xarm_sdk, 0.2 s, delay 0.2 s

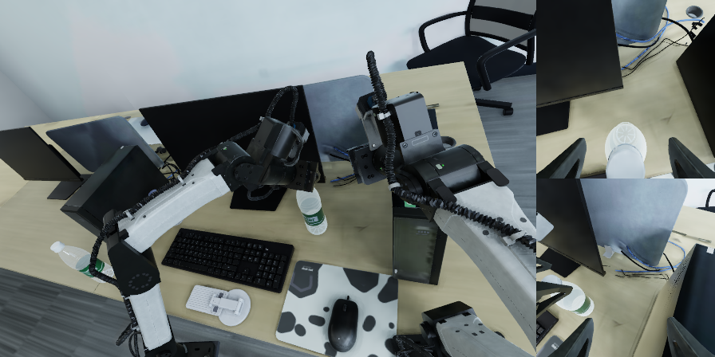R 289 -239 307, 83 20 -51, 24 -97 1, 66. L 345 -84 230, 59 -30 -75, -47 -88 -1, 73. Camera -148 -180 710, 70 26 -67, 5 -95 -32
right.set_servo_cartesian([289.5, -239.5, 306.7, 179.4, -59.1, 14.4])
right.set_gripper_position(600)
left.set_servo_cartesian([344.6, -83.6, 230.0, -179.0, -41.4, -29.0])
left.set_gripper_position(659)

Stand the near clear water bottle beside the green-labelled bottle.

right.set_servo_cartesian([289.3, -239.3, 306.6, 179.5, -59.1, 14.4])
left.set_servo_cartesian([337.5, -80.5, 214.4, -180.0, -38.9, -28.0])
left.set_gripper_position(653)
